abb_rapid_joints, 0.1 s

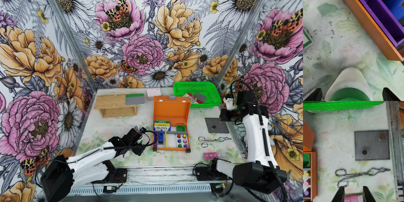R joints -19 66 74 -72 -6 -12, 250 -366 250, 46 -4 -89, -9 -100 0, 25. L joints -48 57 26 -30 -4 -7, 169 135 68, 38 -32 -87, -64 -77 1, 79. Camera -155 65 881, 65 -2 -76, -2 -100 0
T_ROB_R: MoveAbsJ [-18.6,66.1,74.1,-71.5,-5.7,-12.0], vmax, fine, tool0;
T_ROB_R: g_MoveTo 25.2;
T_ROB_L: MoveAbsJ [-47.8,57.1,26.4,-29.5,-3.8,-6.9], vmax, fine, tool0;
T_ROB_L: g_MoveTo 79.2;

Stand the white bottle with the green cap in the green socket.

T_ROB_R: g_MoveTo 25.4;
T_ROB_L: MoveAbsJ [-46.9,57.3,26.5,-28.9,-3.1,-5.8], vmax, fine, tool0;
T_ROB_L: g_MoveTo 80.2;
